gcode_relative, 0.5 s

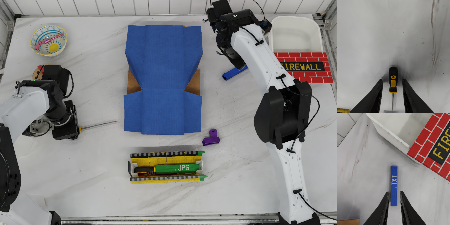R 516 -225 78, 26 -42 -87, -84 -54 1, 24. L 304 296 16, 0 -1 -100, 97 25 0, 41. Camera -7 6 846, 40 0 -91, -1 -100 0

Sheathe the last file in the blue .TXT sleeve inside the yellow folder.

T1 G91 G1 X0.0 Y0.0 Z0.0 A0.0 B0.0 C0.0 S25.0
T2 G91 G1 X-0.8 Y0.8 Z24.6 A-0.8 B0.3 C-3.7 S41.9
